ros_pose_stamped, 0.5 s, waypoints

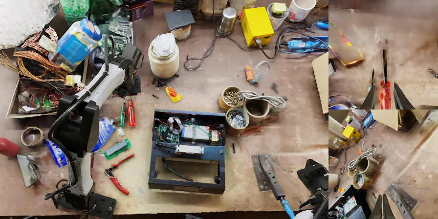R 270 -402 234, 77 1 -64, -39 -79 -48, 0. L 414 208 50, 10 4 -99, 36 -93 0, 24. Camera 19 -42 1019, 35 10 -93, 27 -96 0
right_pose: {position: {x: 0.2699, y: -0.4017, z: 0.2344}, orientation: {x: -0.856, y: 0.293, z: -0.402, w: 0.141}}
right_gripper: {position: 0.0000}
left_pose: {position: {x: 0.4143, y: 0.2083, z: 0.0503}, orientation: {x: -0.982, y: -0.183, z: -0.053, w: 0.010}}
left_gripper: {position: 0.0245}

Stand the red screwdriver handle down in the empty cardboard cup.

right_pose: {position: {x: 0.2700, y: -0.4016, z: 0.2343}, orientation: {x: -0.856, y: 0.293, z: -0.401, w: 0.141}}
left_pose: {position: {x: 0.4186, y: 0.2064, z: 0.0049}, orientation: {x: -0.983, y: -0.176, z: -0.050, w: 0.009}}
left_gripper: {position: 0.0208}
